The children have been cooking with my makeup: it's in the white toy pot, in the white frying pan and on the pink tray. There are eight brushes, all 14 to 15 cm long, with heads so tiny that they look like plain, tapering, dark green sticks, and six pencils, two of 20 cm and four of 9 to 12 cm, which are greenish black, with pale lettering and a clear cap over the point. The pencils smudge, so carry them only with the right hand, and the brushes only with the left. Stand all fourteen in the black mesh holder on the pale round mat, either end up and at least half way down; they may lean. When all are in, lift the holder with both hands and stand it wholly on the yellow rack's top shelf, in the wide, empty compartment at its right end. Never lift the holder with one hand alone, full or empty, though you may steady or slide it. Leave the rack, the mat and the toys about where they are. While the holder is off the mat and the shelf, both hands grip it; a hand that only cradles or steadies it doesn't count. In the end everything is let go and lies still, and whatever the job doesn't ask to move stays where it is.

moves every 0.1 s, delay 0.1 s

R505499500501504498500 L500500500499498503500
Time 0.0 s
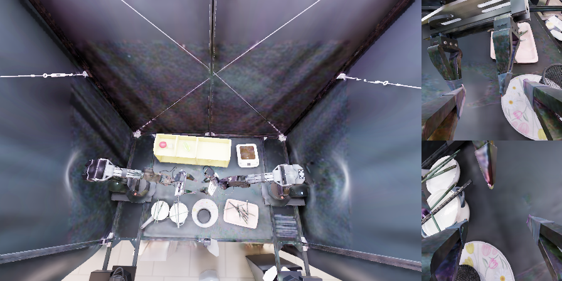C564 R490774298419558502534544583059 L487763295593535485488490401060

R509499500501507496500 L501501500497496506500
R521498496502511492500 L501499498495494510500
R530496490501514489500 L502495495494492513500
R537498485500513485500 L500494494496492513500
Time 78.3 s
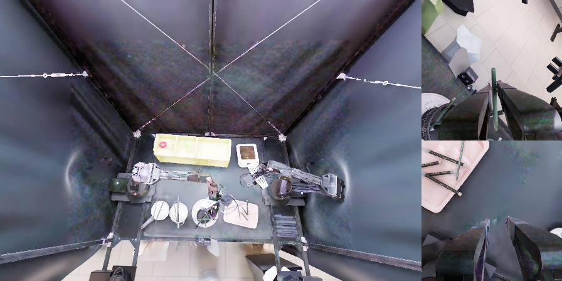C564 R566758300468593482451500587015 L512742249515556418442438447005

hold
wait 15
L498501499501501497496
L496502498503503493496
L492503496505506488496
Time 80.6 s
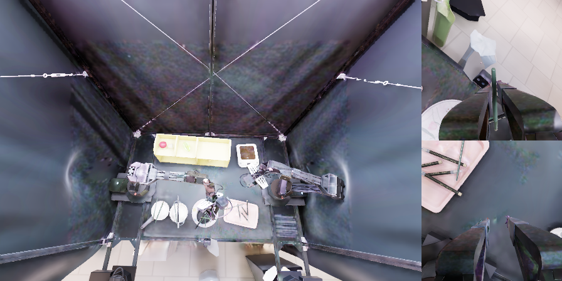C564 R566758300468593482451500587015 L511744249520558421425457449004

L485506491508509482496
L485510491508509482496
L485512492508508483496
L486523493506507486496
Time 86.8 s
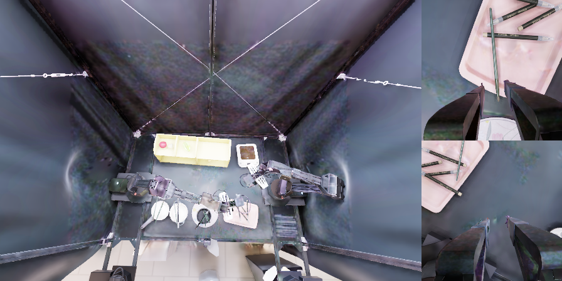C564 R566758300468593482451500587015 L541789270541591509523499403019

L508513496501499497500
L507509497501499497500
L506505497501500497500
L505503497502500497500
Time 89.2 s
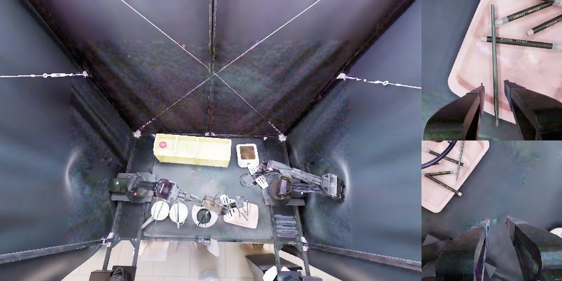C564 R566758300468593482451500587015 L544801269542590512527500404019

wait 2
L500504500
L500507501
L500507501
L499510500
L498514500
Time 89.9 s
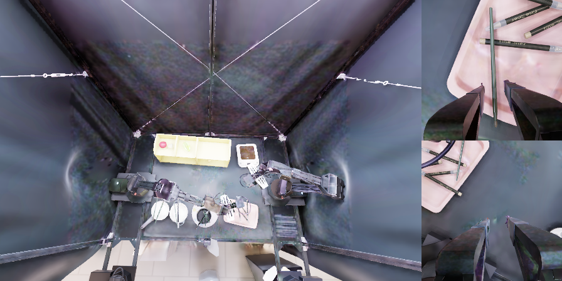C564 R566758300468593482451500587015 L544800269543589511527499404019

L497515501
L496518501
L495522501
L494522501501499503500
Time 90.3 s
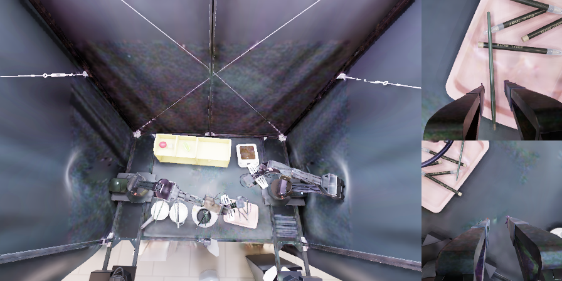C564 R566758300468593482451500587015 L545800269545589511526499404019

L494525502501500503500
L494527502501500503500
L494525501501500503500
L493522501501499504500
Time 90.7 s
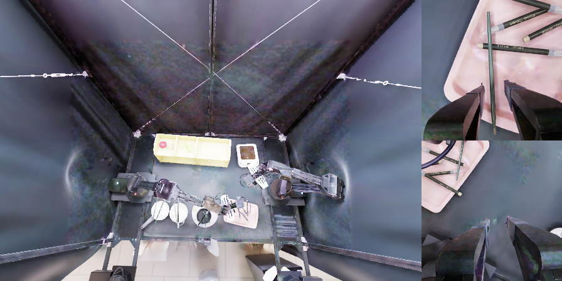C564 R566758300468593482451500587015 L546802269546588511526498403020

L493520502501499504500
L493519502501499504500
L494518502501499503500
L494518502501500503500
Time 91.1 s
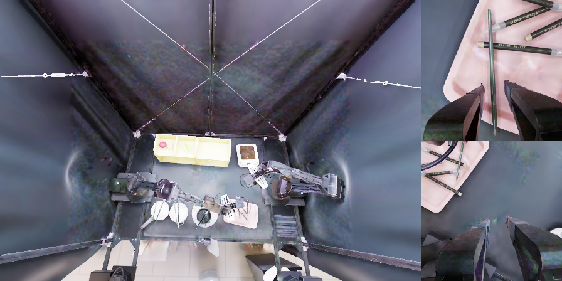C564 R566758300468593482451500587015 L545804269545589512527499404020

L495515501
L497509500
L498505500
L499502500
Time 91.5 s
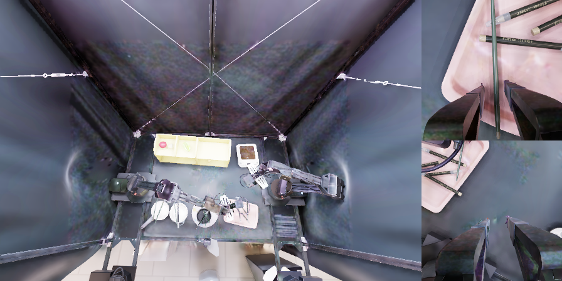C564 R566758300468593482451500587015 L544807269543589512527500404020

hold
hold
hold
L500500500500500500480
L500500500500500500480
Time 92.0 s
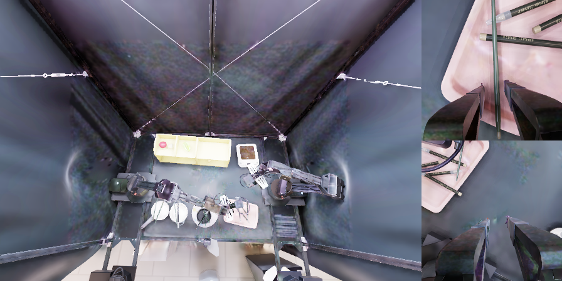C564 R566758300468593482451500587015 L544807269543589512527500404014

L500500500500500500492
hold
L499493500
L498487499
L496472498499499501496
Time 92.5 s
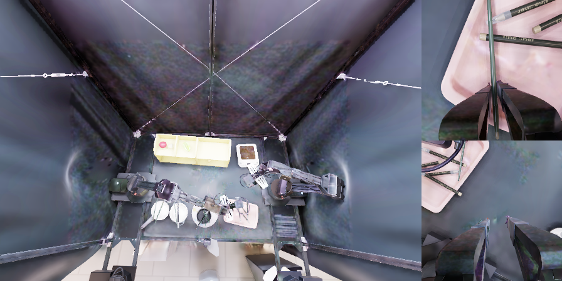C564 R566758300468593482451500587015 L544807269543590512527500404005

L496459497
L499454497498499499496
L499448495496498499496
L498445494495497500496
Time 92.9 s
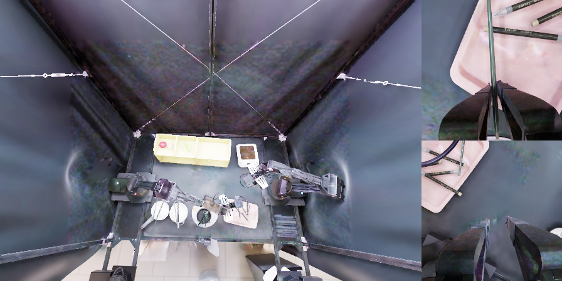C564 R566758300468593482451500587015 L541800269539591512529501404005

L497441493495497501496
L500455495496498499496
L493459494493496502496
L487457491490493504496
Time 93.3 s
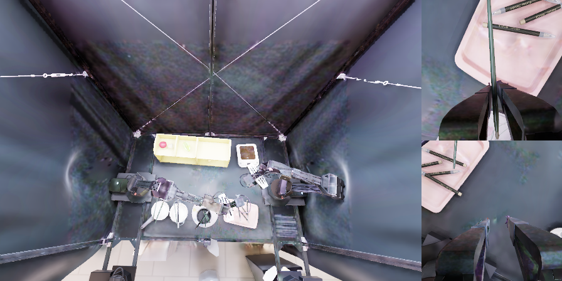C564 R566758300468593482451500587015 L538788267534594509532498405005

L488458492491493504496
L486458492490492505496
L482457492488490507496
L486462495490492504496
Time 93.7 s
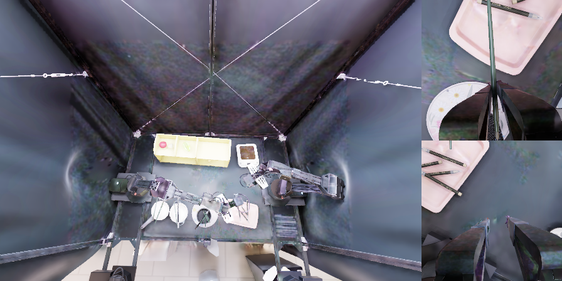C564 R566758300468593482451500587015 L532779263524597502540492409005

L486460495489491505496
L483458493487490507496
L485464495489492505496
L484463496489492506496
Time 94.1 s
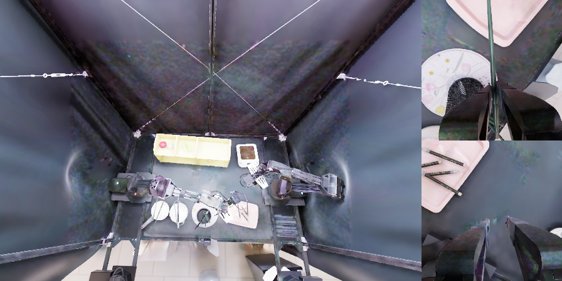C564 R566758300468593482451500587015 L525770260514599491551486415005

L481459493487490507496
L485465496490492505496
L484470495490492507496
L480473492488491510496
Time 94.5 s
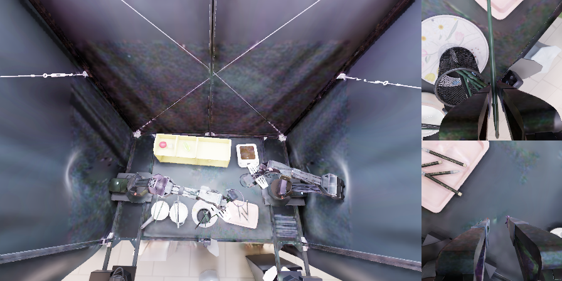C564 R566758300468593482451500587015 L519762257505598481560482422005

R499505495501497499500 L475476491486489512496
R498509489502493499500 L475478491486489513496
R497519479504486497514 L473482492486489515496
R497526473506482496514 L472485491486489515496
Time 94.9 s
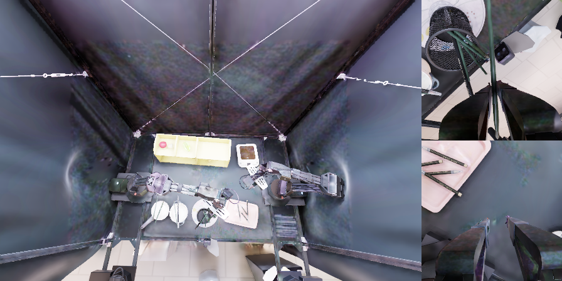C564 R565760298469594483447498585018 L511757253493594466573482434004

R497529469507479496507 L477487492489491512496
R497529469507479496500 L483487494491493509496
R497529469507479496493 L490490497494496505496
R497529470508480496493 L496491501497497502496
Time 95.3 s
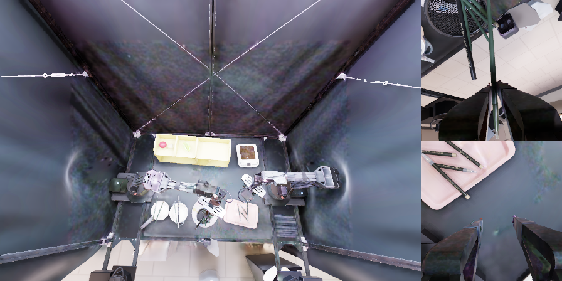C564 R563769288477596483427495568027 L503755250483587454581486443005

R498530470508480496500 L499493502
R498530470508479496500 L500493503
R498529471508479495500 L500493502
R498528470507479496500 L500493502
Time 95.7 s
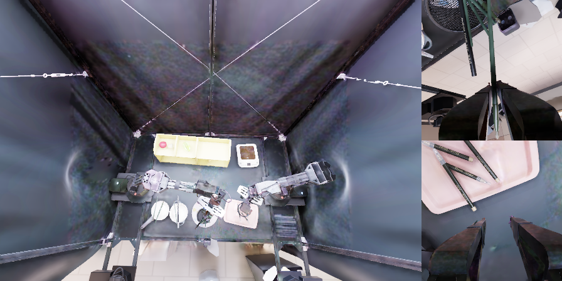C564 R562779277486598488413493548022 L503754250482586453582487444005

R495526470507479497500 L500495503
R493524469507478498500 L500496502
R493523469507478498500
R493521471506480498500
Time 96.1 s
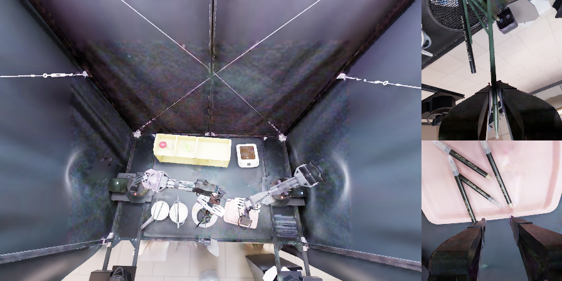C564 R561791266495600495402497521022 L503753250483586452582486445005

R494514479504486499500
R495511482503488500500
R496509484503488500500
R496508484503488500500
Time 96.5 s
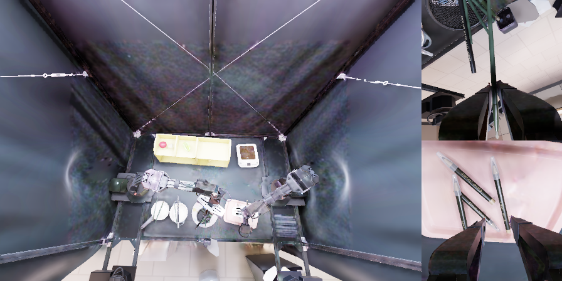C564 R559796260498600499400499507022 L503753250483586452582486445005

R496506486502490501500
R496504488502492501500
R497503490501494501500
R497502491501494501500
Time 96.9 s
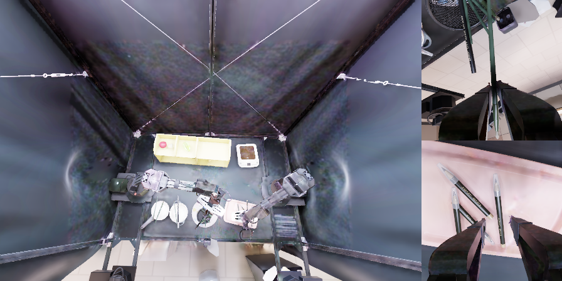C564 R559799256500600502400500497022 L503753250483586452582486445005

R497502491501494501500
R497502491501494501500
R498501491501494500500
R498499493500496501500
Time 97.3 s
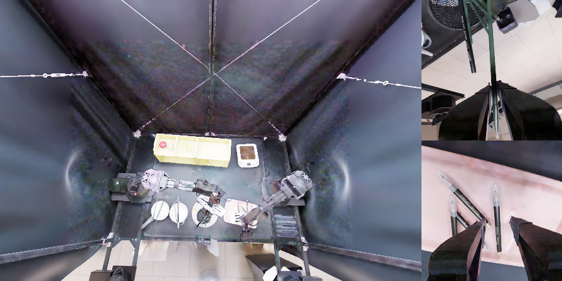C564 R558801254500600504400501492022 L503753250483586452582486445005

R498497495500497501500
R498496497
R498496497
R499496497
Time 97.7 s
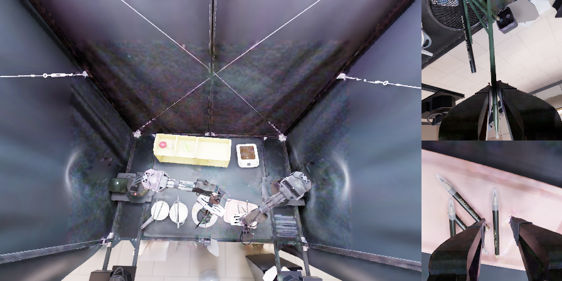C564 R558802253501600504400501490022 L503753250483586452582486445005

R499496498
R499496498
R499496498
R499497499
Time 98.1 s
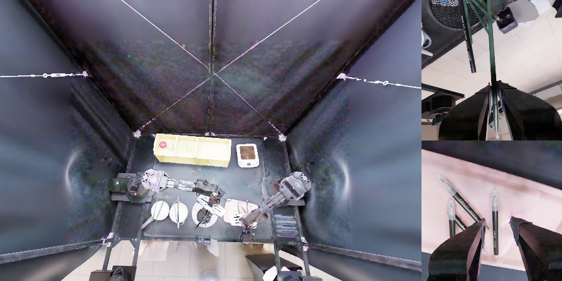C564 R558802253500600504401501489022 L503753250483586452582486445005

R499498499
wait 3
R502501500
R504503498
R504506499
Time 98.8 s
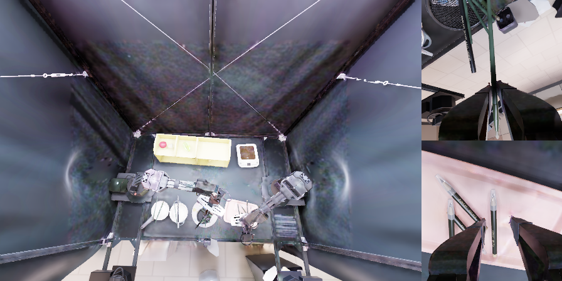C564 R557801252499600504401500488022 L503753250483586452582486445005

R503509500
R504510503
R506512504
R506513504
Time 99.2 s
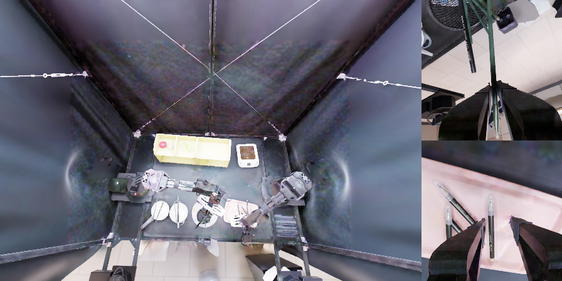C564 R557802251498600502401498487022 L503753250483586452582486445005

R505512504
R506513504
R506514504
R506513504
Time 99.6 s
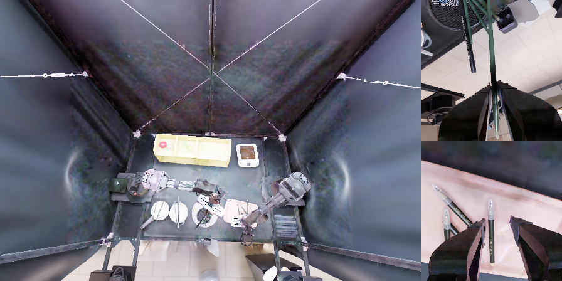C564 R557804251498600502401498487022 L503753250483586452582486445005

R506513504
R506514504
R506512504
R506511504
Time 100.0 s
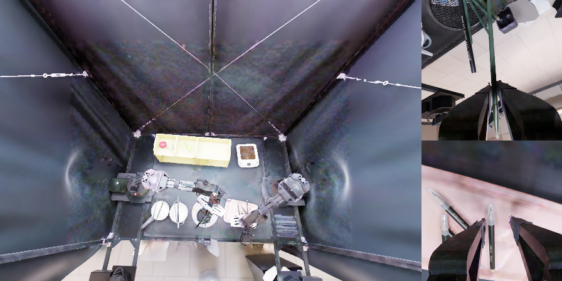C564 R557806251498600502401498487022 L503753250483586452582486445005

R506510504
R506510504
R506510505
R506509505
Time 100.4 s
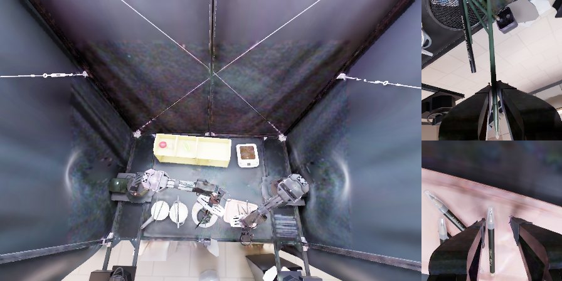C564 R557808251498600502401498487022 L503753250483586452582486445005

R506508504
R506507505
R507507505
R507507505
R506506504
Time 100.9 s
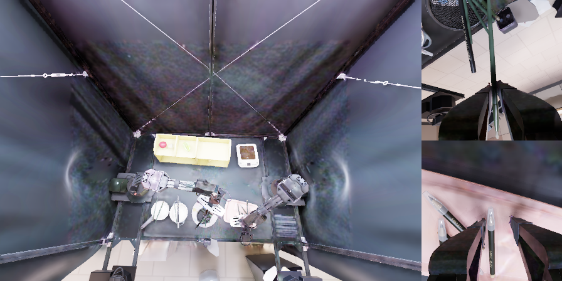C564 R557809251498600503401499488022 L503753250483586452582486445005

R504504503
R504504503
R500500500500500500500
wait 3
R501501501500500500477 L495498497498499503496
